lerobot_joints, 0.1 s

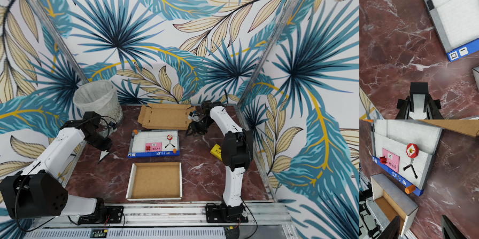R joints 9 121 108 -78 -37 -10, 380 -140 126, -14 60 -79, 26 -75 -61, 55. L joints 4 86 73 -67 2 28, 297 322 137, 16 -1 -99, -41 -91 -6, 20. Camera -38 -64 798, 62 -1 -78, -1 -100 1
{"right_j1.pos": 9.1, "right_j2.pos": 121.4, "right_j3.pos": 107.6, "right_j4.pos": -78.3, "right_j5.pos": -37.3, "right_j6.pos": -9.9, "right_grip.pos": 58, "left_j1.pos": 4.2, "left_j2.pos": 86.0, "left_j3.pos": 73.1, "left_j4.pos": -66.7, "left_j5.pos": 1.6, "left_j6.pos": 27.8, "left_grip.pos": 21}

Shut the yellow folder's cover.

{"right_j1.pos": 9.1, "right_j2.pos": 121.4, "right_j3.pos": 107.6, "right_j4.pos": -78.3, "right_j5.pos": -37.3, "right_j6.pos": -9.9, "right_grip.pos": 58, "left_j1.pos": 13.1, "left_j2.pos": 92.7, "left_j3.pos": 73.7, "left_j4.pos": -74.7, "left_j5.pos": -4.4, "left_j6.pos": 41.4, "left_grip.pos": 15}
